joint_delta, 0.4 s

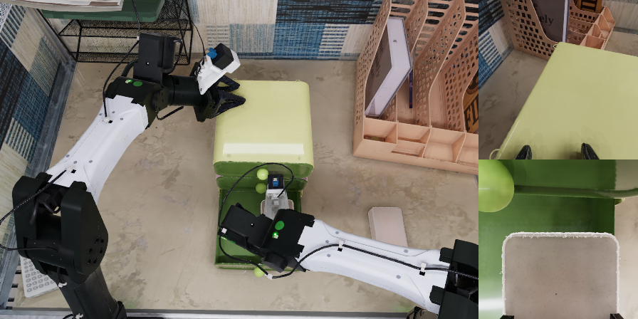R joints 65 101 72 -54 27 63, 215 -31 95, 44 -10 -89, -1 -99 11, 59. L joints -14 111 95 -27 50 36, 455 60 239, 26 -86 -43, -96 -30 1, 35. Camera 10 40 858, 43 2 -90, 2 -100 -1

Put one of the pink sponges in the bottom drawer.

R493549399667499492495 L501512486471479494501
